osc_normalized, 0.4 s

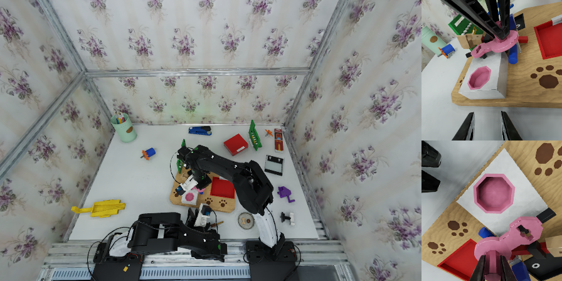R 261 -14 90, 0 0 -100, 80 59 -1, 15. L 155 15 49, 92 23 -31, 5 -87 -48, 29. Camera -127 -60 887, 64 -1 -77, -1 -100 0

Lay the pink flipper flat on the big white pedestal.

[-0.004, 0.000, -0.036, -0.023, 0.023, 0.004, 1.00, 0.000, 0.000, 0.000, 0.000, 0.000, 0.000, 0.32]
